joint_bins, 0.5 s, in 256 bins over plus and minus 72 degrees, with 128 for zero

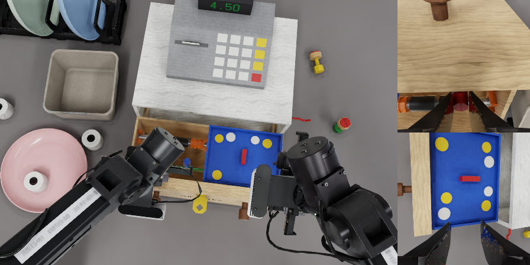R joints 30 78 82 -65 -1 -59, 291 -144 218, 37 22 -90, 93 -6 37, 30. L joints -40 95 78 -52 -13 148, 323 96 126, 38 -2 -92, 7 100 0, 13. Camera 160 5 907, 28 0 -96, 6 -100 2

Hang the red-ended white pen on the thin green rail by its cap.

128 128 128 128 128 128 92 128 128 122 134 128 128 0
